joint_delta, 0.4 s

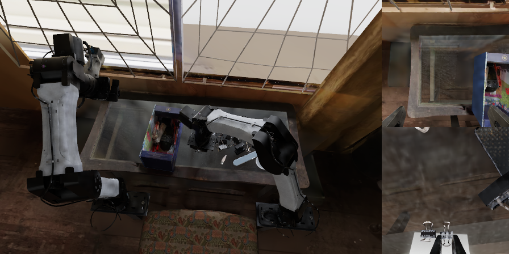R joints 54 124 93 -60 0 65, 236 20 23, -1 0 -100, -19 -98 0, 14. L joints 13 77 98 -83 6 12, 279 355 310, 48 1 -88, -1 -100 -2, 95. Camera -141 46 867, 50 3 -87, 8 -100 2

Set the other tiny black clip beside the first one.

R498469573398502499501
